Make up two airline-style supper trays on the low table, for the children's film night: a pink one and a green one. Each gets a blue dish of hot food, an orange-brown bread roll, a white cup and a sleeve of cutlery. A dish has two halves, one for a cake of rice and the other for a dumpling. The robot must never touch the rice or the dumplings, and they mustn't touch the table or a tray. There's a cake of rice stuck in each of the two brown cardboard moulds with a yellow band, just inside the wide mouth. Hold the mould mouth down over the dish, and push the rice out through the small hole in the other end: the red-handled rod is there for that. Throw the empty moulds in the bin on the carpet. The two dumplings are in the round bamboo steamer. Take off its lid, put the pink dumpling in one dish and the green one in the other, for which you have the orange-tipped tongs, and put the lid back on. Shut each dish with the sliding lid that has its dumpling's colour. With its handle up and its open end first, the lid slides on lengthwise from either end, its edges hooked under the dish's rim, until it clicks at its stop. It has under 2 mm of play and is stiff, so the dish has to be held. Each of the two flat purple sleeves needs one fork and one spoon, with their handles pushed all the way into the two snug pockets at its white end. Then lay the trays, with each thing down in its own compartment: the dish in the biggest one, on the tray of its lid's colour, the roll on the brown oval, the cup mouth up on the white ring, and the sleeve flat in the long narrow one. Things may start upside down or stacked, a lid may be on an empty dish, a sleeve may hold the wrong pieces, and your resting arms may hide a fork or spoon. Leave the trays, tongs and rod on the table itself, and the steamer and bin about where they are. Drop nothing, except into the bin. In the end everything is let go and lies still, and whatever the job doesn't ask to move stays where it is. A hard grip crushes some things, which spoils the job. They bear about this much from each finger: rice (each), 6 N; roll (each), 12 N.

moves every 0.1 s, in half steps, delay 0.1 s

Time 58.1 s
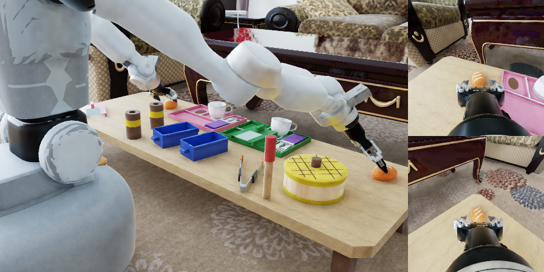C522 R631629510564577506507502400086e518547447 L463630671527564572594500465080e382517596

R520524495 L503520523e528506492
R510514493 L500510517
R504506496499500499495 L497504508500500500495
R501504501499500499495 L496506501500500500495
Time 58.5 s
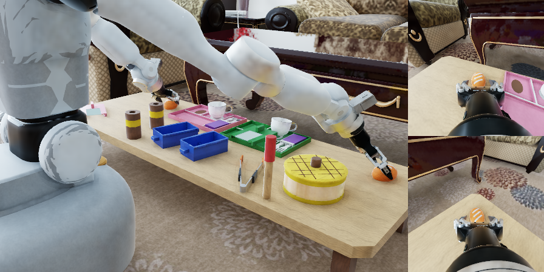C522 R634633509564577505506501400086e518546454 L465632675527564572594500465080e387519595

R500502503499500499495 L494504500500500500495
R499502504500498500495 L496506499499500501495
R500502503500498500495 L497504500499500501495
R500502500500500500495 L497502500500500500495
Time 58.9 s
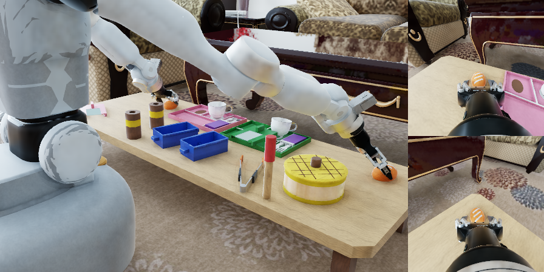C522 R634634510564576505506501400079e518546454 L465633675527564572594500465073e386519595

R499502499499500499495 L499502499500500500495
R497500503500500500495 L499504499500500500495
R499502501500500500495 L500502500500500500495
R500502500500500500495 L500500500500500500495
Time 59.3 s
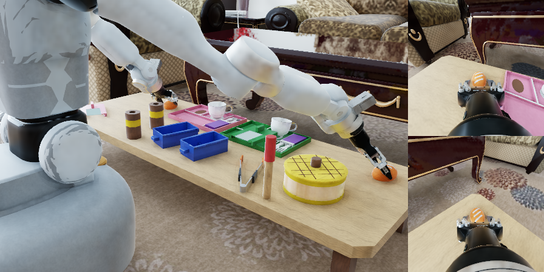C522 R634634510565576504506501400073e518546454 L464633675527564572594500465067e386519595

R500500503500500500495 L501498501500500500495
R500498503500500500495 L501498501500500500495
R500498500500500500495 L501498501500500500495
R500500500500500500495 L501498501500500500495
